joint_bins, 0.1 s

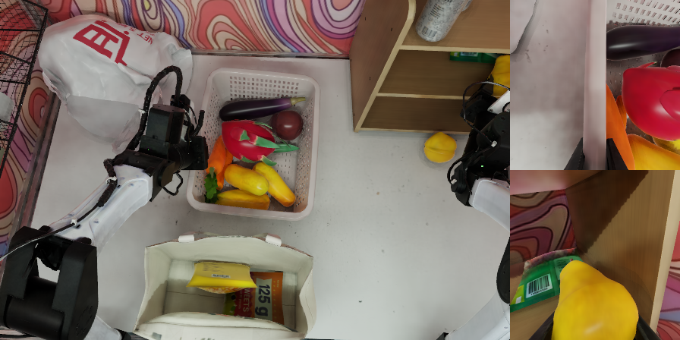R joints -9 112 59 51 15 7, 533 -443 202, 90 -43 -3, -43 -89 -12, 53. L joints -14 100 62 -15 8 -16, 425 175 92, 55 -27 -79, -8 -96 27, 15. Camera 32 44 905, 39 1 -92, 4 -100 1

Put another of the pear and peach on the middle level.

128 131 131 127 128 128 138 128 128 128 128 128 128 27
